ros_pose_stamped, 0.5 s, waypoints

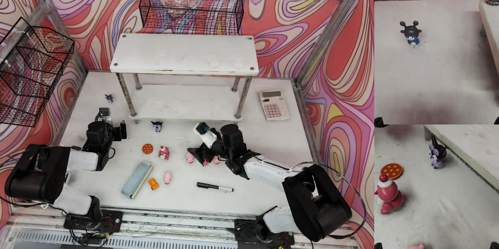R 286 -51 102, 45 76 -47, 86 -52 -1, 81. L 373 311 71, 90 13 -41, 11 -99 -6, 86. Camera -122 -44 853, 54 4 -84, 6 -100 0
right_pose: {position: {x: 0.2858, y: -0.0514, z: 0.1015}, orientation: {x: -0.749, y: -0.418, z: -0.444, w: 0.258}}
right_gripper: {position: 0.0805}
left_pose: {position: {x: 0.3731, y: 0.3114, z: 0.0713}, orientation: {x: -0.839, y: -0.029, z: -0.540, w: 0.056}}
left_gripper: {position: 0.0858}

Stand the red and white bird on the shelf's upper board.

right_pose: {position: {x: 0.2648, y: 0.0284, z: 0.0749}, orientation: {x: -0.671, y: -0.544, z: -0.389, w: 0.319}}
right_gripper: {position: 0.0799}
